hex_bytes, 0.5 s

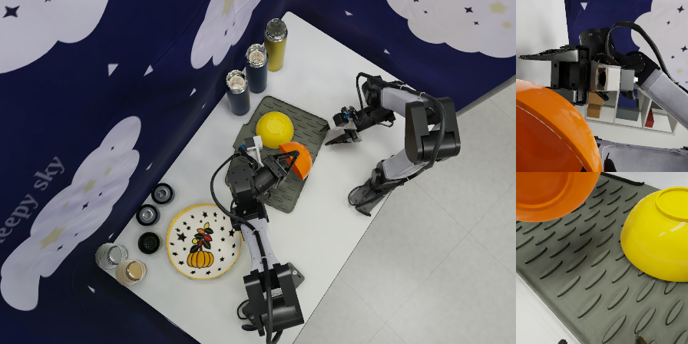R 202 1122 293, -84 45 -30, -31 6 95, 37. L 95 1008 212, 77 14 62, 6 -99 15, 6. Camera 1180, 0 99 16, 100 0 0

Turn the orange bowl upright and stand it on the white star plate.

8048047FF80080080099B7FF7F88007FE7FE804FFF
